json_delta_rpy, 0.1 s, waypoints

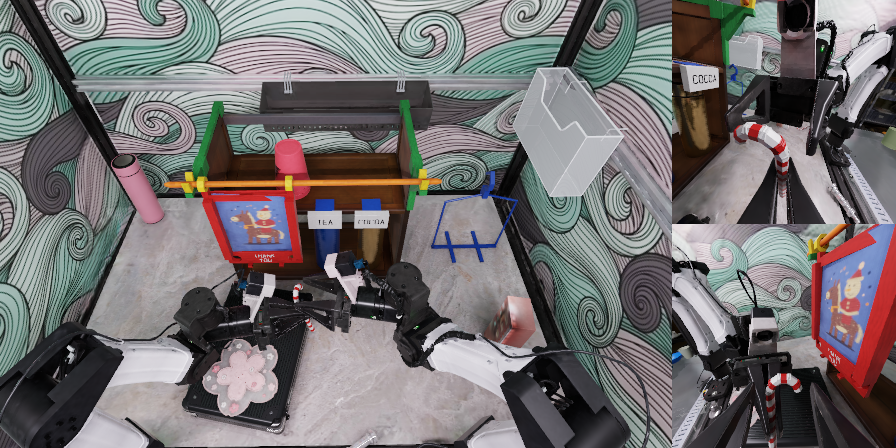R 242 3 256, 18 98 -2, 98 -18 -12, 58. L 226 11 213, 12 -99 3, -98 -12 17, 10. Camera -127 -54 880, 65 0 -76, -1 -100 -1

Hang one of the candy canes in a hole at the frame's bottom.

{"right": {"position": {"x": -20.4, "y": -59.9, "z": -30.0}, "rotation": {"roll": -8.1, "pitch": 9.6, "yaw": -0.3}, "grip": 0.54}, "left": {"position": {"x": 10.1, "y": 19.9, "z": -10.0}, "rotation": {"roll": 2.7, "pitch": -7.1, "yaw": 2.5}, "grip": 0.00}}
